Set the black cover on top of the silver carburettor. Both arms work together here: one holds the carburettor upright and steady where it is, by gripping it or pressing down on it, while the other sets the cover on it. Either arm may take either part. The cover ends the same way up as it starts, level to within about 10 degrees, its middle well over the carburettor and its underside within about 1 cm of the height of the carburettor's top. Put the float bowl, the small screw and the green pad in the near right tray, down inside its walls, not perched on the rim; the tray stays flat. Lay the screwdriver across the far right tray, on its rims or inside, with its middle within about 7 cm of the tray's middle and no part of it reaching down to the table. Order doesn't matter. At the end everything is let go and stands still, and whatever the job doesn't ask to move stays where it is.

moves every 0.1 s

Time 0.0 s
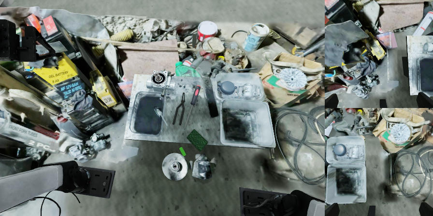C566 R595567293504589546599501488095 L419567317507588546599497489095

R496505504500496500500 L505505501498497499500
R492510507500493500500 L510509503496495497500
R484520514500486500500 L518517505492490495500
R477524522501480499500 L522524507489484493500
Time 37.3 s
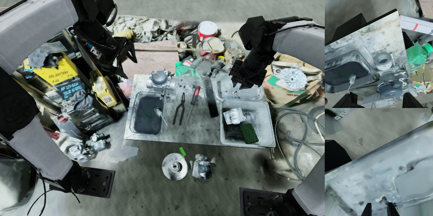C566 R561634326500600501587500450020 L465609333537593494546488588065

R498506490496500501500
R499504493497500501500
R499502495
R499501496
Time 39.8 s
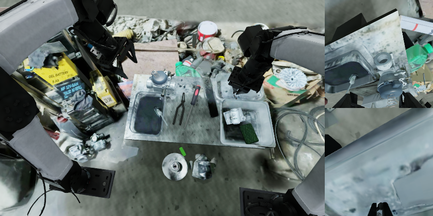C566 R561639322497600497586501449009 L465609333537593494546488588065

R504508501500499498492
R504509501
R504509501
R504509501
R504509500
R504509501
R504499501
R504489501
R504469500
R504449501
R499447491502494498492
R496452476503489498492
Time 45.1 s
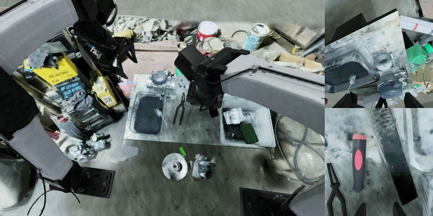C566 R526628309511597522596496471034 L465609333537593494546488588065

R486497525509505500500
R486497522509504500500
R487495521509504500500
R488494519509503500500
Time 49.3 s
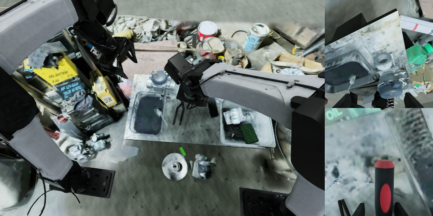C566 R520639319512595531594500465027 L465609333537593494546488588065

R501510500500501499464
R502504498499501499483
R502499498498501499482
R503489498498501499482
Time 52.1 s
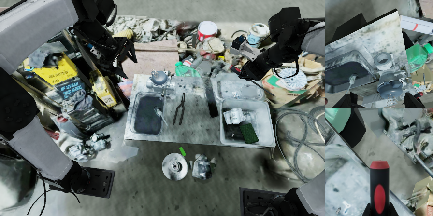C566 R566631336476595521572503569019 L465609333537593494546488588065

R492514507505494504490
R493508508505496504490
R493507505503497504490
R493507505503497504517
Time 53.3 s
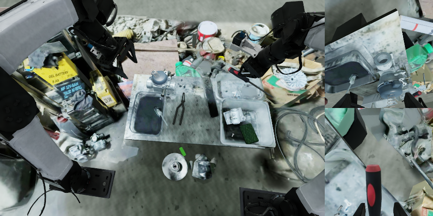C566 R565625338474594522570502572034 L465609333537593494546488588065

R513432482503498503500
R514441480503498503500
R510452482502498503500
R501468488502497504500
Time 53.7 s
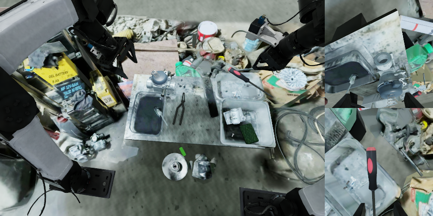C566 R571612334475594523571502571034 L465609333537593494546488588065

R497479492501497504500
R495482496502497504500
R495482499504497504500
R495481501505498503500
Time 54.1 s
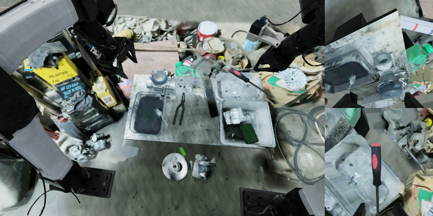C566 R571612332475595520570504572034 L465609333537593494546488588065

R496482502505498503500
R496482501505498503500
R496482502505498503500
R496482501505498503500
R496482501505499503500
R496482502505499503500
R496482501505499503500
R496482501505499503500
R496482502505499503500
R496482501505499503500
R496482502505499503500
R496482501505499503500
R496482501505499503500
R496482501505499503500
R496482502505499503500
R496482502505499503500
R496483502505499503500
R496484501504499503500
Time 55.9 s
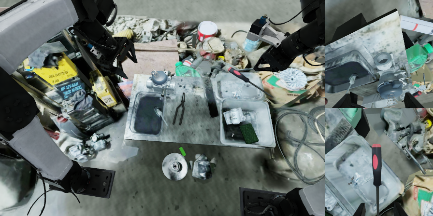C566 R571611332474594520569504572034 L465609333537593494546488588065

R496484502504499503500
R497485502504499503500
R497485502504499503500
R497485502504499502500
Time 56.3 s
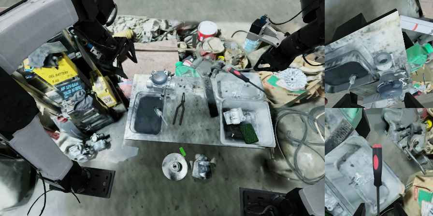C566 R571611332474594520569504572034 L465609333537593494546488588065

R497485502504499502500
R498485502504499502500
R498485502504499502500
R497485502504499502500
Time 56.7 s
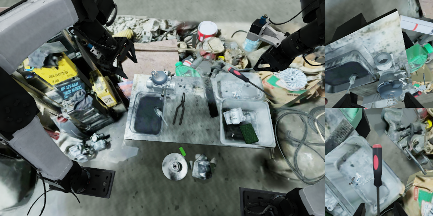C566 R571611332474594520569504572034 L465609333537593494546488588065

R497485502504499502500
R498485502504499502500
R498485502504499502500
R497485502504499502500
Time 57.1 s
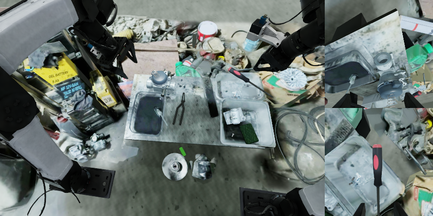C566 R571611332473594520569504572034 L465609333537593494546488588065

done
